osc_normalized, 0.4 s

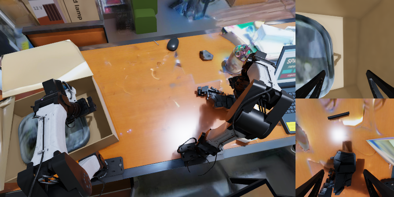R 201 -454 87, -6 -23 -97, -99 10 3, 94. L 243 261 102, 27 -14 -95, 23 -95 21, 95. Camera -60 32 783, 42 -8 -90, -18 -98 0

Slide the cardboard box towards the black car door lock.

[0.000, -0.003, 0.002, 0.000, -0.005, 0.000, -1.00, -0.001, -0.003, -0.002, 0.000, 0.000, 0.000, -1.00]
